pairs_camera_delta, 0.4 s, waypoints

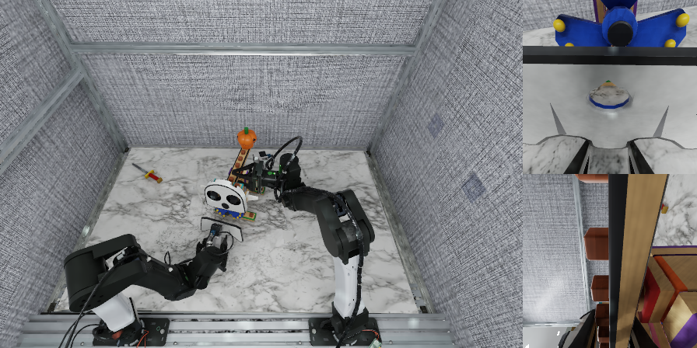R -84 3 859, -99 -11 10, 0 65 76, 26. L -140 220 889, 19 -42 88, 97 24 -10, 33. Camera 869, 1 -64 -77

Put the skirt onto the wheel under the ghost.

R: position x=+0 y=+0 z=+0 grip=-26 | L: position x=+14 y=-18 z=-6 rotation rx=+3.1 ry=+3.0 rz=-3.1 grip=-33
